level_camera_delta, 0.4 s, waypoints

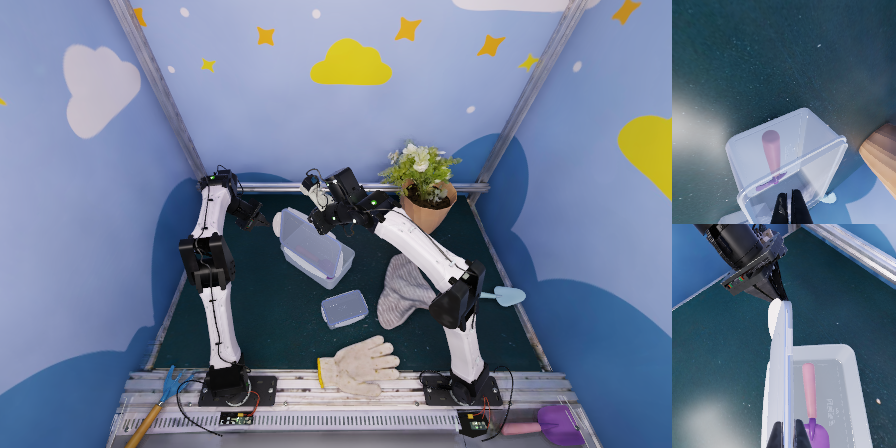R -60 596 509, -64 66 40, 61 12 78, 2. L -231 744 610, 54 82 16, 53 -49 69, 0. Camera 876, 1 77 64, 100 -1 0

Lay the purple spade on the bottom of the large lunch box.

R500536503488497509498 L500500500500500500500
